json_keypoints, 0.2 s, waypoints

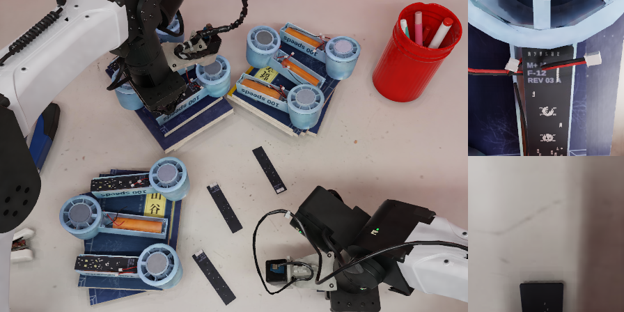R 121 -172 13, 0 0 -100, 100 -3 0, 18. L 405 101 90, 6 -9 -99, -83 -55 0, 30. Camera -2 -3 711, 44 -2 -90, -2 -100 1
{"right": {"points": [121.0, -171.8, 133.0, 101.7, -171.5, 13.0, 140.1, -172.7, 13.0]}, "left": {"points": [398.3, 111.5, 209.3, 384.6, 87.0, 90.0, 426.2, 114.6, 89.9]}}

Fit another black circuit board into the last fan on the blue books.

{"right": {"points": [119.4, -170.6, 140.8, 112.1, -167.3, 20.7, 132.1, -167.8, 21.1]}, "left": {"points": [396.2, 112.9, 217.1, 384.9, 87.6, 97.8, 425.8, 114.7, 98.2]}}
